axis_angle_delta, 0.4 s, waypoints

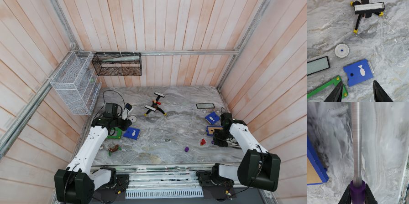R 192 -344 68, 2 2 -100, -98 19 -1, 20. L 299 213 178, 49 -35 -79, -58 -81 0, 47. Camera -117 59 880, 63 -1 -78, -2 -100 0

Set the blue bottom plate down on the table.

right position: 0.5 2.4 5.7; rotation: -0.01 0.02 1.00 6.2; gripper: 0.7
left position: 0.0 0.0 0.0; rotation: 0.29 -0.59 -0.76 0.1; gripper: 4.7
